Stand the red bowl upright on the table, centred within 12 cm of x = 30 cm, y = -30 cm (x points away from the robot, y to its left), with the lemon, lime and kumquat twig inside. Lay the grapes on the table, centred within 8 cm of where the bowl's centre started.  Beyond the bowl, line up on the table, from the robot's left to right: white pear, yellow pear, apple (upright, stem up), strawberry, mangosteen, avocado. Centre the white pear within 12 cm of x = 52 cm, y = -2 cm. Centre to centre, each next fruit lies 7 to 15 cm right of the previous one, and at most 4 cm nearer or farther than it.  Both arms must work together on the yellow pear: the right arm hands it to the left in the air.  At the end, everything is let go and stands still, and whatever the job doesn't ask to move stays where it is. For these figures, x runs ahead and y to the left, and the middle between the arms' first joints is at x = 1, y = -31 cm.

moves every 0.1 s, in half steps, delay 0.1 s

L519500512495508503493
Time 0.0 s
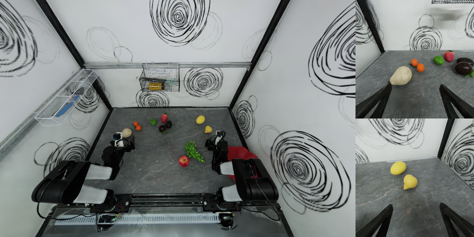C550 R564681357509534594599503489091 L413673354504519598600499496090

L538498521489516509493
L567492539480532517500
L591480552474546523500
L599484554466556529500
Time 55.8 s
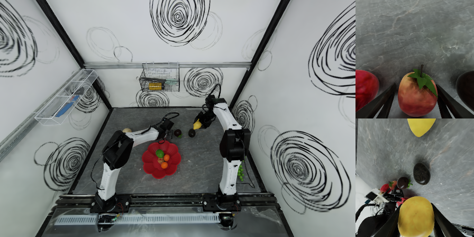C550 R530664372453588509574545450051 L475695375501584554600503493073

R332398451549432571490 L484350437537536477500
R333394447546434571490 L482372430549552472500
R337394442545436570490 L492380440559564464500
R337406442540444563490 L497376449570572458505
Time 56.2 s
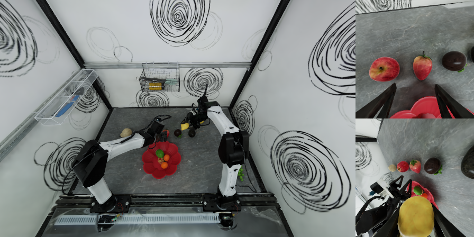C550 R506655365427568503566572482051 L468679362516576564598496480073

R337418442536452556490 L502362456578578452505
R362442457529468542490 L506348452585582450500
R389462471521482530490 L509338441588586450500
R436468488514492520490 L509326424587584454500
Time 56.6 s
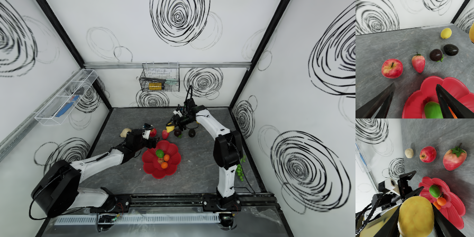C550 R483651358415552492552586504051 L459670354548551571587485453077

R467464495512498516490 L508318408586582458500
R486464498509498514490 L537346434566566471500
R490468493508498512490 L567384464550548483500
R491470489506498511490 L567430482531534493500
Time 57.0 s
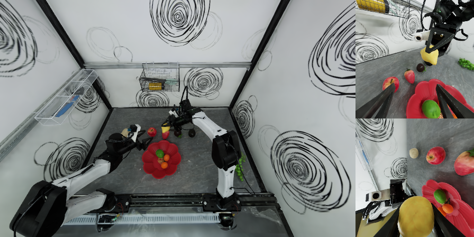C550 R478651358413549492548587507051 L456652347572519566569487428077

R492470488505496510490 L548444489524522494500
R494470489505496510490 L524444492522516496500
R497468492506498508490 L518444492522512496500
R498476493506498505490 L518448492521512497500
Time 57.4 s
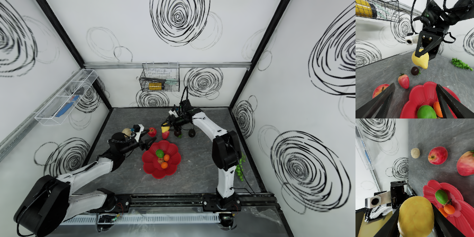C550 R477649357412546492546589508051 L461651346577516561563489423077

R498488496 L518450492521512497500
L515456492518510498500
R499510501 L511468491513508498500
R499510501 L505482491507504498500
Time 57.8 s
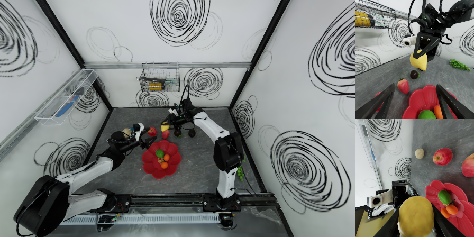C550 R477645357411544493543589511051 L463647346580511559560493420077

R500510500 L501490496
R500510500 L500494497
R500510500
R500510500
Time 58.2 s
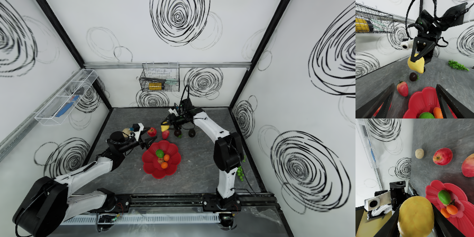C550 R477645357411544493543589511051 L464644345581509558559495419077

R499510501
R500510500 L499504501
R499510501 L499504501
R499508501 L499504501
R499508501 L499504501
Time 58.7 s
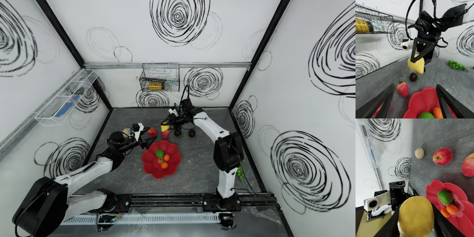C550 R477646357411544493543589511051 L464644345581509558559495419077

R499508501 L499506501
R499504501 L499504501
L499504501
L499504501
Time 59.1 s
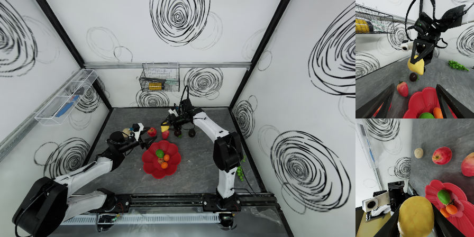C550 R477647357411545493544589510051 L464644345581509558559495419077

L499504501
L525504517
L550506534
L568506547
L565506556
L555500555
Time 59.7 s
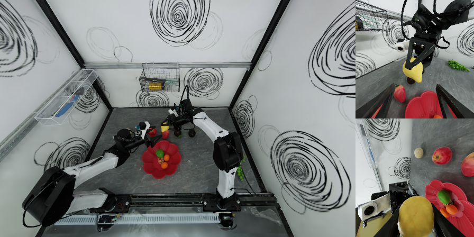C550 R477647357411545493544589510051 L472646349582511556557495418077

L550496552503496497500
L539496543504496496500
L532498536503496497500
L520500523
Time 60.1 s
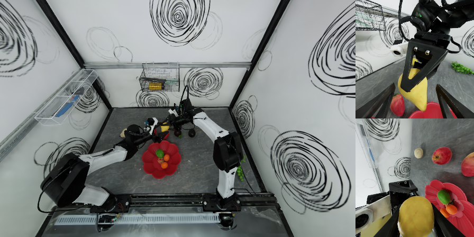C550 R477647357411545493544589510051 L480647356581512557558495418077

L511498518
L506498511
L505500510
L506500508
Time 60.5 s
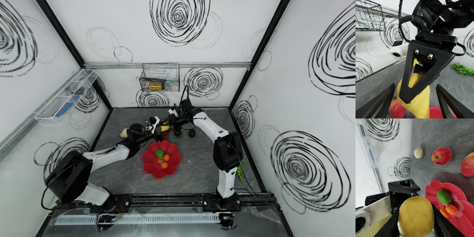C550 R477647357411545493544589510051 L482646357581511558559496419077

L506500508
L506500508
L505502507
L505504507500500497460
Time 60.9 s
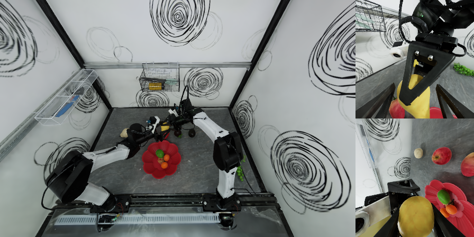C550 R477647357411545493544589510051 L482646358581511558559496419077

L503502505500500497460
L502498504503500497460
L503496500501502499460
L503494500501502499460
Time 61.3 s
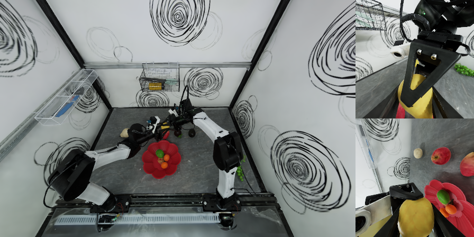C550 R477647357411545493545589510051 L482647359580511559559495420050

R499496499 L501494499501502499460
R499496499 L503494500
R499496499 L501494499
L501494499
R499496499 L501496499
R499496499 L501496499
L501496499
L501496499
L501496499
L501496499
L501496499
L501496499
R499498499499500501520 L501496499
R499498499499500501520 L501496499
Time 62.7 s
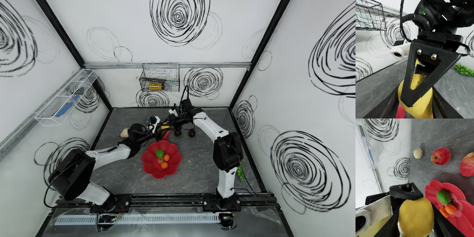C550 R477647357411545493545589510052 L482647359580511558559495420049

R499498499500500500517 L501496499
L496510502
R523492504 L495520503495496503490
R544482505 L495520503493494505490
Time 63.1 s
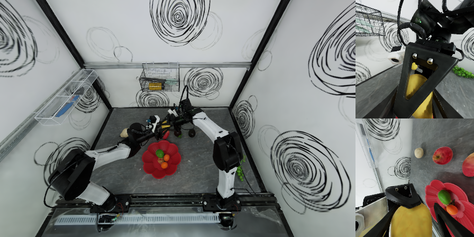C550 R476646356411545492544589510070 L483644358582507557557496418049

R584464508500504494500 L495520503493496505490
R621452512501508490500 L495520503495496506490
R650466530506520473500 L496520502496496504490
R662490538507530456500 L497516500496496504490
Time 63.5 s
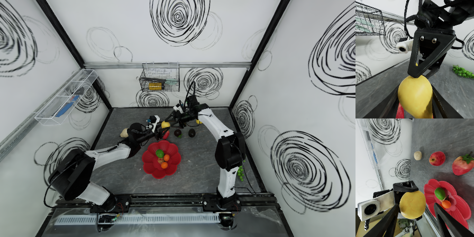C550 R488641361411546497546588510070 L483644359582508557558495418049

R656534554506542436500 L499514499
R648568568507550423500 L497514497
R643594583507558415520 L498510496
R646606598509564409520 L498506496
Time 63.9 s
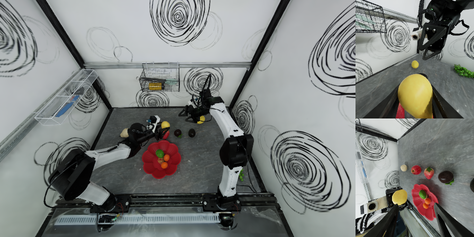C550 R508642371426565517567574504074 L483646359581509558559495419049

R649610612509568409511
R657612624513572407500
R660608627515572411500
R663598624517570416500 L500496500
